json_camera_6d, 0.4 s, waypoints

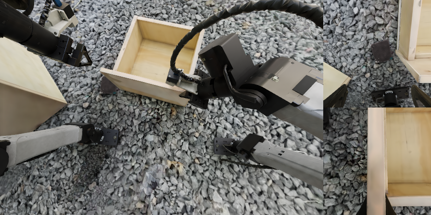R 74 -49 419, -49 2 87, 28 -94 18, 15. L -277 -158 389, 7 2 100, 95 30 -7, 93. Camera 557, -5 -20 -98
{"right": {"position": [0.074, -0.049, 0.419], "rotation": [-0.824, -0.329, -0.461, 0.276, -0.944, 0.181], "gripper": 0.015}, "left": {"position": [-0.277, -0.158, 0.389], "rotation": [0.297, -0.955, -0.006, 0.952, 0.297, -0.073], "gripper": 0.093}}

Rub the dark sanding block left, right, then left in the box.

{"right": {"position": [0.094, -0.044, 0.421], "rotation": [-0.847, -0.353, -0.398, 0.302, -0.935, 0.185], "gripper": 0.000}, "left": {"position": [-0.277, -0.158, 0.389], "rotation": [0.296, -0.955, -0.006, 0.953, 0.295, -0.073], "gripper": 0.093}}
